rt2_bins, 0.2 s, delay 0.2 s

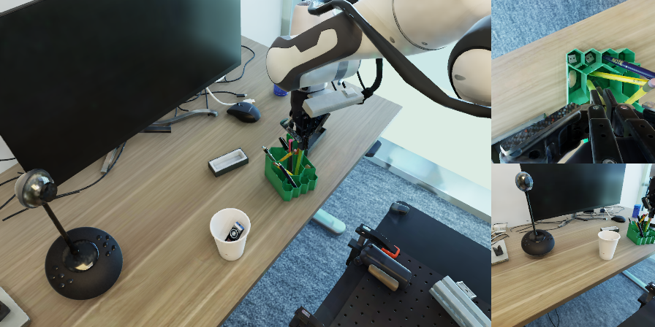R 585 -164 140, -13 12 -98, 34 94 7, 9. Camera 232 436 842, 44 -49 -75, -74 -67 0

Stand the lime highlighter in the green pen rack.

0 128 128 128 128 128 128 255
